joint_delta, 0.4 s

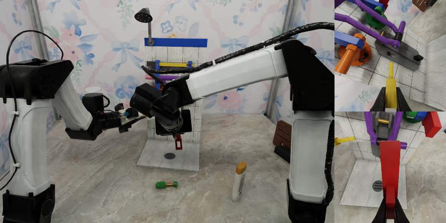R joints 63 100 77 -47 52 55, 283 -27 170, 79 -17 -58, -10 -98 15, 10. L joints -11 107 43 58 48 64, 411 97 153, 50 -86 -7, -48 -21 -85, 13. Camera -317 18 484, 92 -2 -40, -2 -100 1

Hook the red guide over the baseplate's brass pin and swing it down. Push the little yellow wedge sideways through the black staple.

R429554500746530399490 L524584558540584654487
